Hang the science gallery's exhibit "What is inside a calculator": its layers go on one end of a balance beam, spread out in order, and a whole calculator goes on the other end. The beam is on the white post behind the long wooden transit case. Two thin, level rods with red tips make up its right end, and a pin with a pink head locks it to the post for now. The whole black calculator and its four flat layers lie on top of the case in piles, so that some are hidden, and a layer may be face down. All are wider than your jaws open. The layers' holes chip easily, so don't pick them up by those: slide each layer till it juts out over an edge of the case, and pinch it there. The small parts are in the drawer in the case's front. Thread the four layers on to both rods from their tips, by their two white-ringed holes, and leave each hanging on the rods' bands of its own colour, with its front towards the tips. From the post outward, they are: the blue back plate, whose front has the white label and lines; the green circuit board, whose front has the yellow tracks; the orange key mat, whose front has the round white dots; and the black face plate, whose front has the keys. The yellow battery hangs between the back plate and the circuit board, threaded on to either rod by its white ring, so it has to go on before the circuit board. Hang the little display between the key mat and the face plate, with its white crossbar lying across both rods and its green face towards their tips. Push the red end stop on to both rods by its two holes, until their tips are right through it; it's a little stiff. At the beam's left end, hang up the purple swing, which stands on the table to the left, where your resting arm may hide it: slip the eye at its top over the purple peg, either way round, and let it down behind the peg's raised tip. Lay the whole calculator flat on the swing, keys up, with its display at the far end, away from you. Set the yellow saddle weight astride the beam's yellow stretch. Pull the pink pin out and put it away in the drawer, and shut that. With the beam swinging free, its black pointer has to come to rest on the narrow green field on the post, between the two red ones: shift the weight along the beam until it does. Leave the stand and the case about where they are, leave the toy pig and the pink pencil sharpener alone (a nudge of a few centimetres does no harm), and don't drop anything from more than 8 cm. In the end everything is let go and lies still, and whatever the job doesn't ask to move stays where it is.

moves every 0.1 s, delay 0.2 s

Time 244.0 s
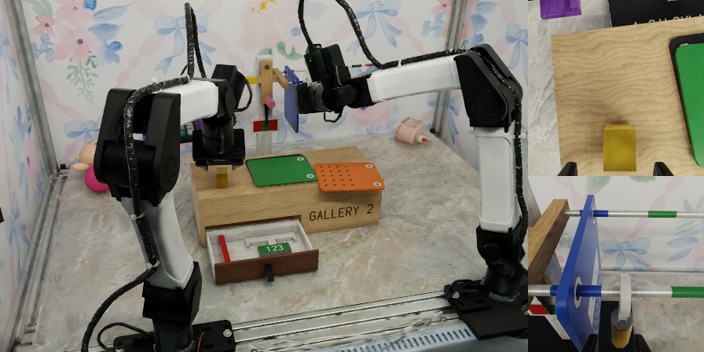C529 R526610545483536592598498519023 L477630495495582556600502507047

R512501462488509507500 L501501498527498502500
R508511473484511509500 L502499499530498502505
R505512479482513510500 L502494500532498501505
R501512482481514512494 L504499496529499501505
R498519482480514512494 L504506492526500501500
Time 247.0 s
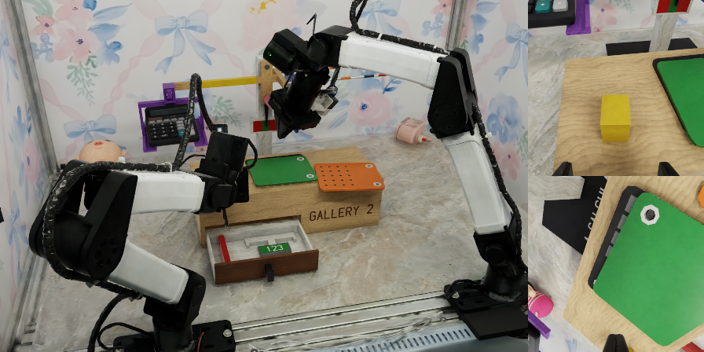C529 R511620513471590533555543429000 L479636486492543590600502508053

R502503499
R501503499
R501503499
R501502500
hold
hold
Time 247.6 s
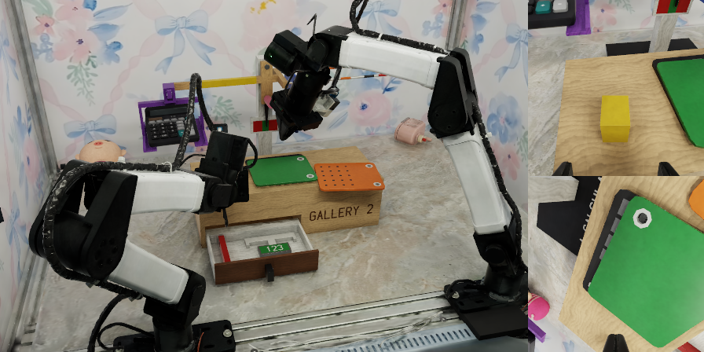C529 R512621513473591531556542428000 L479635486492543590600502508053

hold
R497506511 L500494511501500500489
R494513522501500501500 L501487522502501499489
R492519532 L501488527503501499491
R490520536502501502500 L500492528503501499500
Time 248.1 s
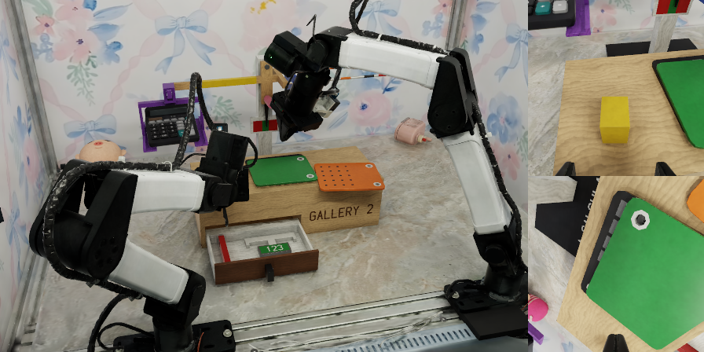C529 R512622514473591531556541428000 L479634487492542590600502508047

R489516535503501503500 L501501523502502499500
R487511534504500504500 L501500520503502499500
R487507528504500505500 L501499517503502499493
R487507523504499505500 L500501514502502499493
R490507515503499504500 L500499510503501499500
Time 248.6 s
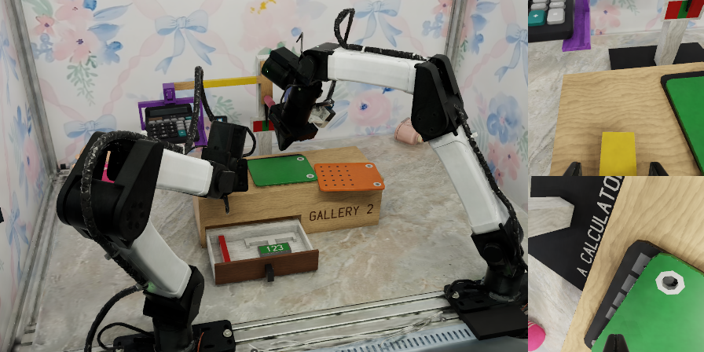C529 R511633526477592531554539425000 L478636495490544589599503510040

R490508510503499503500 L501497508503501499500
R493509506 L502496505503502499500
R495510504 L502496504
R497510503501499500500 L502496504
R497508502 L501497504
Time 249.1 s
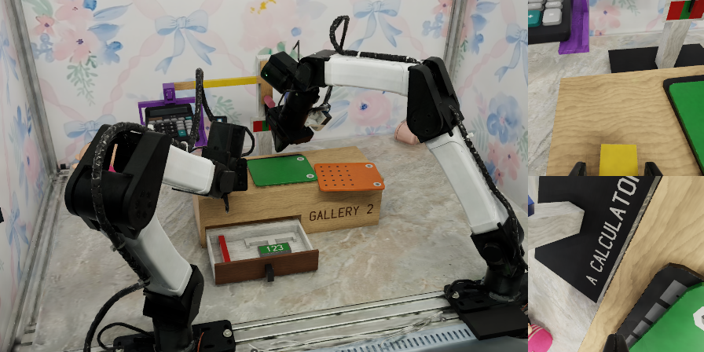C529 R510637530474591533553541426000 L477636498490544589600503510035

R497504502 L501498503
R497502502 L500499502
R496498499
R496498496
R498498490
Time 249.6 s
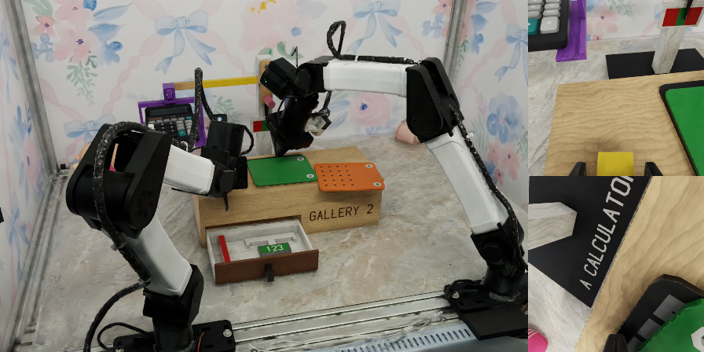C529 R510640530475591532553541426000 L478635499492542590600502508035

R501498485 L500502499
R503498479 L500502499
R503498474 L500502499
R504498470 L500502499
R505499469 L500502499
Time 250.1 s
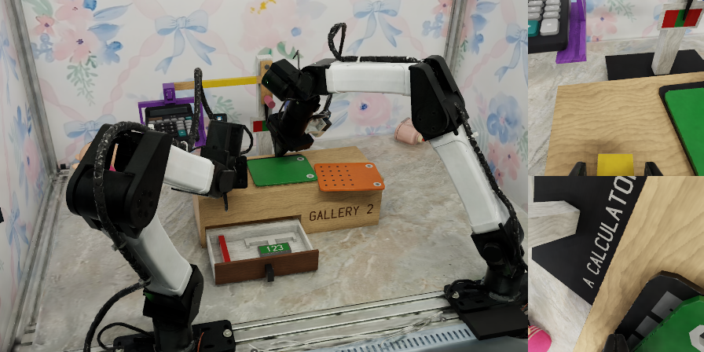C529 R510640530473590535552544427000 L478635499492542591600502508035

R505499472 L500502499
R505499474 L500502499
R505499478 L500502499
R506499478497499499500 L500502499
R505499482497499498500 L500502499
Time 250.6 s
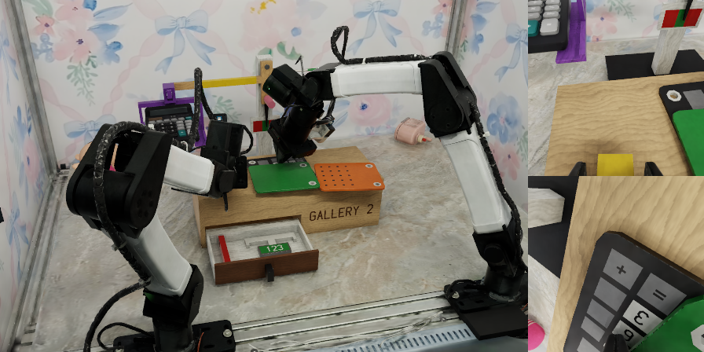C529 R511640521473589535552545427000 L478635499492542591600502508035

R504499485497499498500 L500502499
R503499487497499498500 L500502499
R503499487497499498500 L500502499
R504499491497499498500 L500502499
R505498496497499497500 L499502499
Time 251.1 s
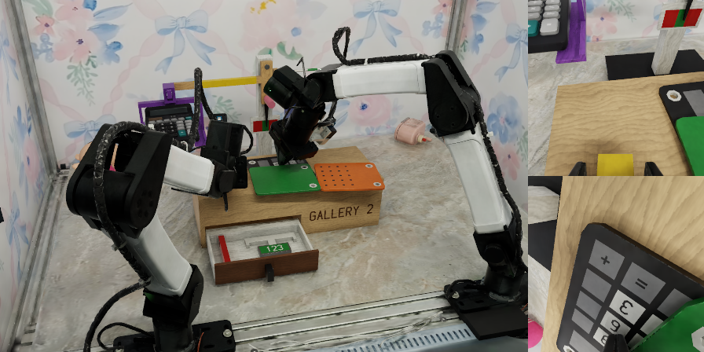C529 R511640520473590535552545427000 L478635499492542591600502508035

R505493500497499497500 L499502499
R505489501497500497500
R502489504
R498490507
R496492508501500501500
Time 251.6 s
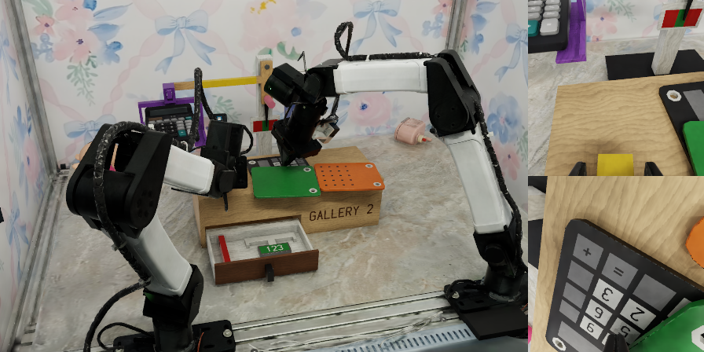C529 R513638517476592531554539425000 L478635499492542590600502508035

R494491509502500502500
R493489510503500503500
R492488511503500503500
R492488511504500504500
R492490511503500503500
